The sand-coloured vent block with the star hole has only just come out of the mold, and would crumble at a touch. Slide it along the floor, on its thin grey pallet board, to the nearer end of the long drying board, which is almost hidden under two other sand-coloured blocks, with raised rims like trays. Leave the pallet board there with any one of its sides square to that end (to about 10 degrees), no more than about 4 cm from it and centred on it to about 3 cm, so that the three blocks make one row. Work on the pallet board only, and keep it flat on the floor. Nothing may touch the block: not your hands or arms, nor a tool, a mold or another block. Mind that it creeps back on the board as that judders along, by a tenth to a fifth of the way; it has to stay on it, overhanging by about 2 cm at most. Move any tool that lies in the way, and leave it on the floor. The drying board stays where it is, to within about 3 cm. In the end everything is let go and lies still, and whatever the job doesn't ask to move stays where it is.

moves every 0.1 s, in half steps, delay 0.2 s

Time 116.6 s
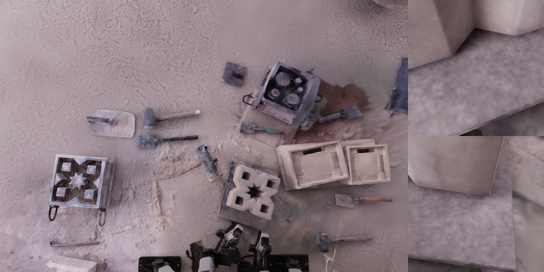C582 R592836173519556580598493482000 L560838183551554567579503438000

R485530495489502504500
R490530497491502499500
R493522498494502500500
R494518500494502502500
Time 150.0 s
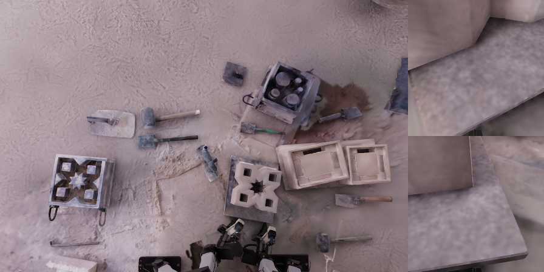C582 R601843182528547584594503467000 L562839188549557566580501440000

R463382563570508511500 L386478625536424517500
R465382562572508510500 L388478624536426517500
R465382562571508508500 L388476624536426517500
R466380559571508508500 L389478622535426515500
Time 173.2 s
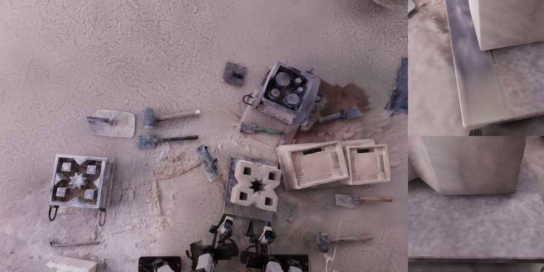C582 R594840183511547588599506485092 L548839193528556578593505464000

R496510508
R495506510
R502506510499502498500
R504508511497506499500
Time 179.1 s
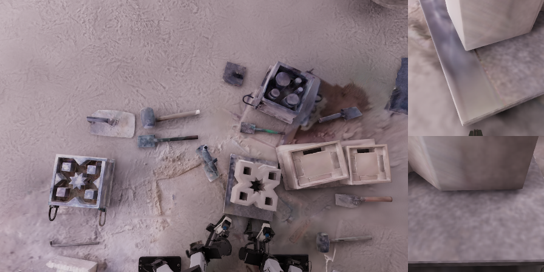C582 R592841185513549586598506482092 L547838192545555570584501445000

R483496511509504512500 L496496508
R483496511507504508500 L501492508
R494498507505504502500 L504494505
R496496506 L504492505
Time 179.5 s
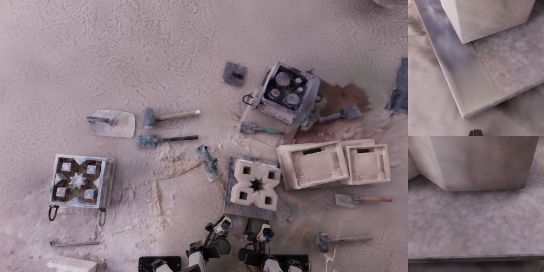C582 R591841185512548587598508482092 L547839191546556569582502443000

R500498504 L504492505
R500498504 L504492505
R513502500499498498500 L504494505
R524506495493496494500 L501496504
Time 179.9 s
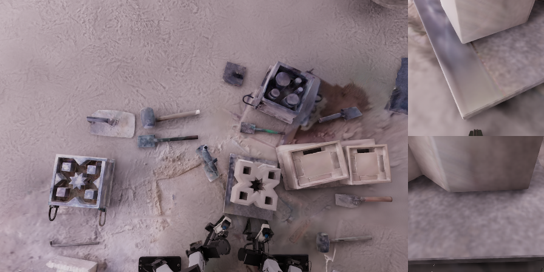C582 R591841185512547587598508482092 L547838192546556569582502443000

R529506498492496490500 L501498504
R518504504493496494500 L499498503
R502494516500500500500
R501486525504506499500
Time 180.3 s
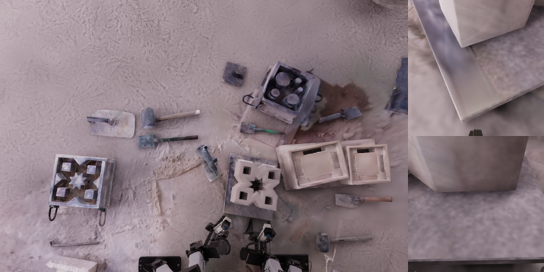C582 R594841185513548587598506482092 L547838192547555569582501443000

R504460541518516496500
R508434557534522494500
R512404568550530490500
R519380576564536487500
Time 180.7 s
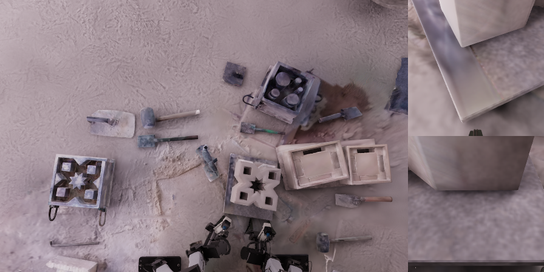C582 R594842185512550586598504483092 L547838192547555569582501443000

R520376578566536488500
R500500500500500500500
R500500500500500500500
R489496510508504510500
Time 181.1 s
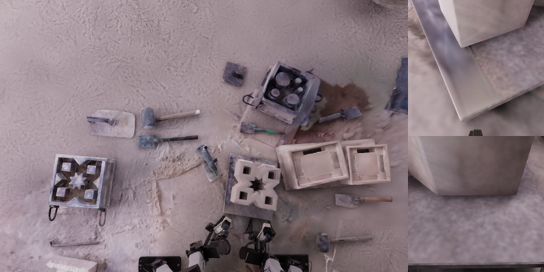C582 R594841185515548586598500483091 L547838192547555569582501443000

R494498507506502504500
hold
hold
hold
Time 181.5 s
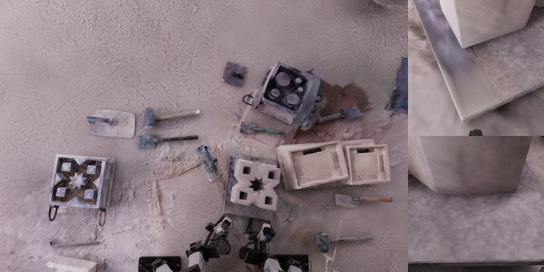C582 R594841186515547587598502482091 L547838192547555569582501443000

R494502496497498503500
R495504491494494507500
R496504495494494507500
R500506500493496505500
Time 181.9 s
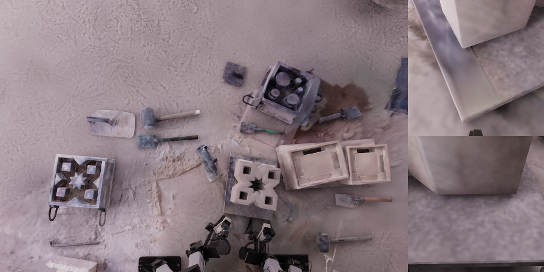C582 R593841186515547587598503482091 L547838192547555569582501443000

R503506503494496500500
R504504505494498500500
R509496514499504498500
R510486526504510499500
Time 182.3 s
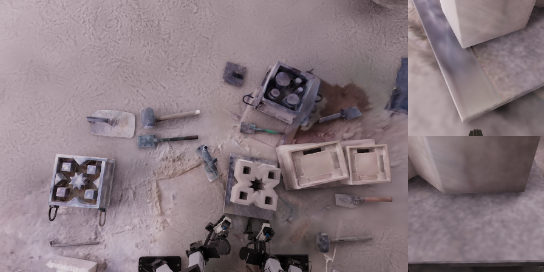C582 R592841186511548587598506484091 L547838192547555569582501443000

R509486524506510498500
R509484524506510498500
R509482524508508497500
R509482524508508497500
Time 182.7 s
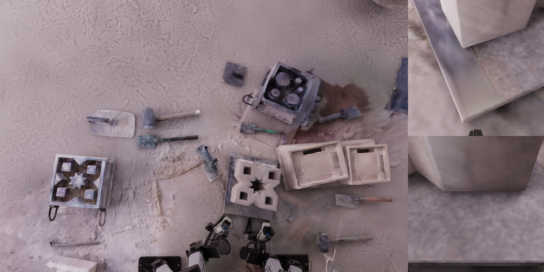C582 R592842186511550586598506484091 L547838192547555569582501443000

R511482524508508497500
R509482524508510497500
R509482524508510497500
R509482524508510499500
R509482524508510499500
R509482524508510497500
R509482524508510497500
R509482524508510499500
R509482524508510499500
R488462543519514506500
R470440562532518512500
R476412573545526507500
R484382583561532503500
R485382582561530503500
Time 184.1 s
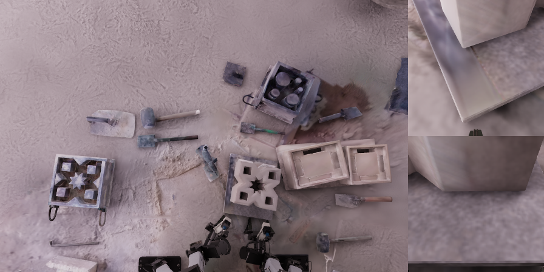C582 R592842186513549586598505483091 L547838192547555569582501443000

R500500500500500500500
R500500500500500500500
R486494514508506510500
R491494512508504504500
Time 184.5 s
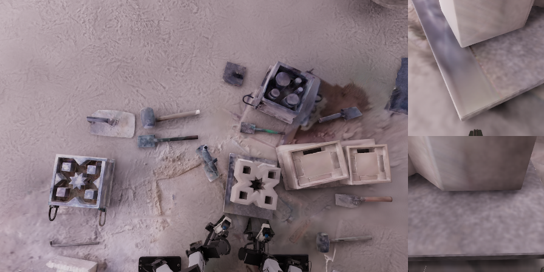C582 R592841185513547587598505482091 L547838192547555569582501443000

R501502504
hold
hold
hold
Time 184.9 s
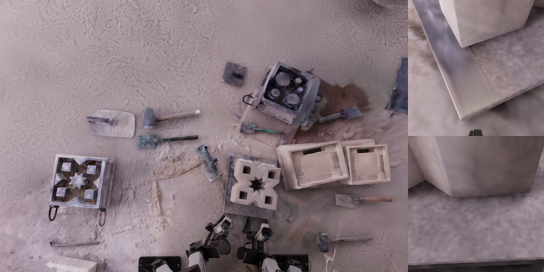C582 R590840187513545588598509481091 L547838192547555569582501443000

hold
R514502493493492498500
R527506486487486494500
R537508480483482489500
R522508490485486488500
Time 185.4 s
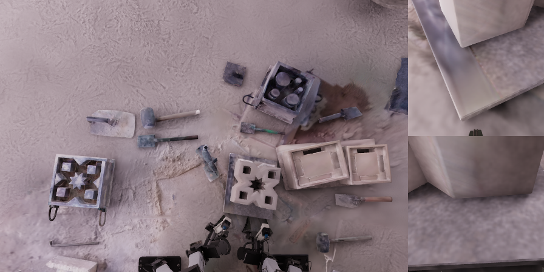C582 R591840187511545589598511482091 L547838192547555569582501443000

R500506500489490493500
R496506506490494497500
R498506507493496498500
R499496515499502498500
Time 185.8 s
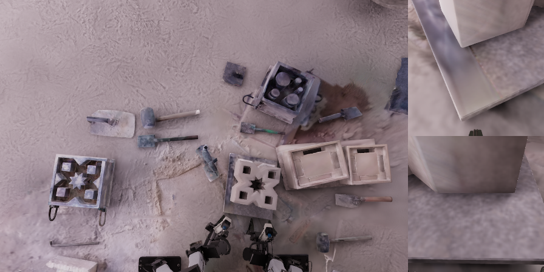C582 R594841186509548587599506486091 L547838192547555569582501443000

R499486526504508499500
R499486526504508499500
R499486526504508500500
R499484526506506500500
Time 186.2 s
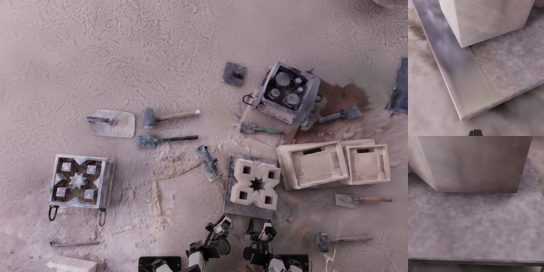C582 R594841186509550586599505487091 L547838192547555569582501443000

R499482526508506499500
R501484525508508499500
R501482525508508499500
R499482526508508499500
R499482526508508499500
R499482526508506499500
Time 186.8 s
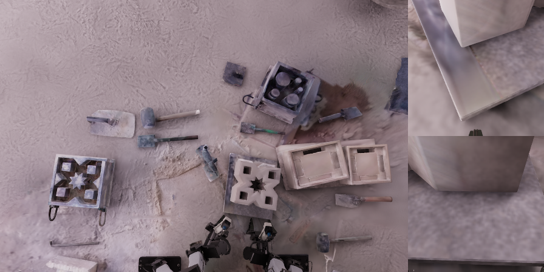C582 R594842186509550586599505487091 L547838192547555569582501443000

R499482526508506499500
R501482525508506499500
R499482526508508499500
R499482526508508499500
R461456544518508515500
R423432562527508528500
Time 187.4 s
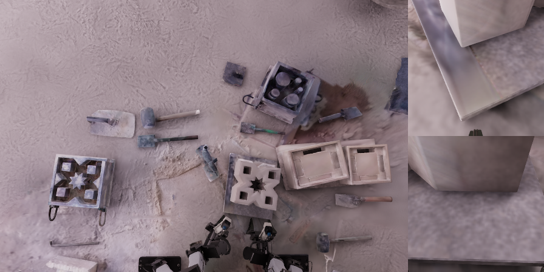C582 R594842186509550586599505487091 L547838192547555569582501443000

R409402576540510532500
R413402577538510533500
R416410572534506530500
R500500500500500500500
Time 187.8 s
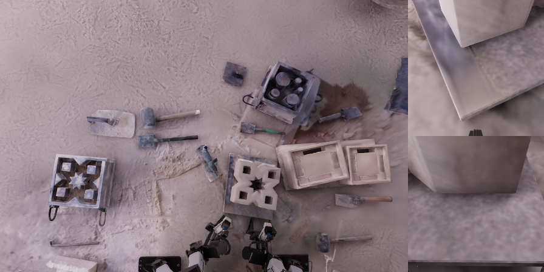C582 R595841185512550586599502485092 L547838192547555569582501443000

R500500500500500500500
R504506494
R502506495
R504506494
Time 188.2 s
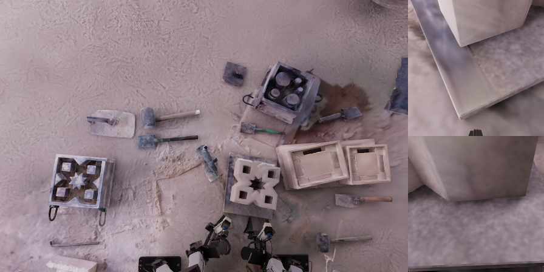C582 R591839187509547588598513483092 L547838192547555569582501443000

R502502495
R502502493
R502502493
R502502495
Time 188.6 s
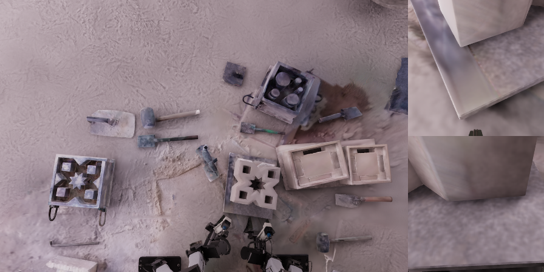C582 R591840187509546588598513483092 L547838192547555569582501443000

R505504496
R505504496
hold
hold
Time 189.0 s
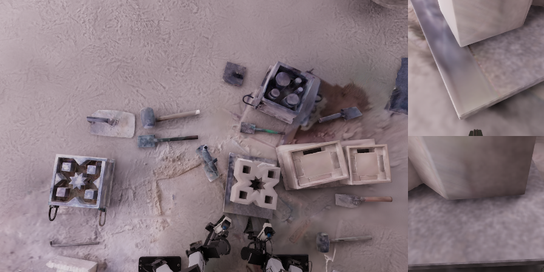C582 R592840187509546588598513483092 L547838192547555569582501443000

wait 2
R512508491492492490500
R520512486487486483500
R519512487487484483500
R501504497491488493500
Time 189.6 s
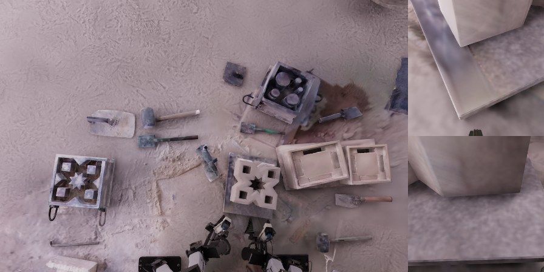C582 R594841186509547588598509484092 L547838192547555569582501443000

R489500506495494498500
R490500512
R491500516
R494494524501506502500
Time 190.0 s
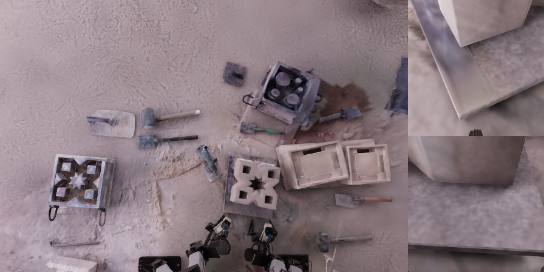C582 R595842185507550586599503490092 L547838192547555569582501443000

R498488530504510499500
R494488525504508500500
R494488524504508500500
R494488524504508500500
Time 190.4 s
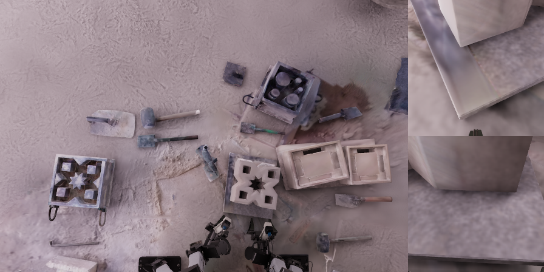C582 R595841186507550586599504490092 L547838192547555569582501443000

R494488524505508502500
R494486524505508502500
R494486524505508502500
R494486524505508502500
R494486524505508502500
R494486524505508502500
R494486524505508502500
R494486524505508502500
R494486524505508502500
R494486524505508502500
R475454543522512507500
R456422561536516512500
R450402578543522514500
R445382593553528517500
R446384590552526519500
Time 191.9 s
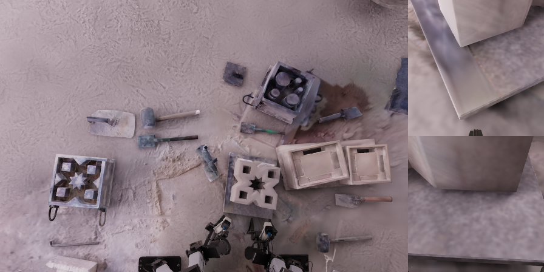C582 R595841186508550586599502489091 L547838192547555569582501443000

R446384590552526519500
R446384590552526519500
R446384590551526517500
R446386590550524516500
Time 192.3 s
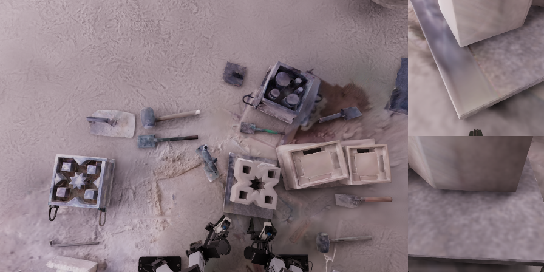C582 R595841186509550586599503488091 L547838192547555569582501443000

R446386590550524516500
R448386590550524516500
R448386590550524516500
R448386590550524516500
R448386590550524516500
R448386590550524516500
R448386590550524516500
R448386590550524516500
R500500500500500500500
hold
R497494503
R498494505
R496498506501502504500
R492500507500504504500
R493500511500504504500
R492500514500504506500
R492492524504508505500
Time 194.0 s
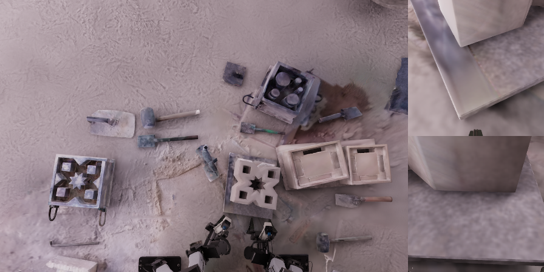C582 R595841186509549586599503488091 L547838192547555569582501443000

R492484535508514505500
R491484533508512505500
R489484534508512505500
R491484533508512505500
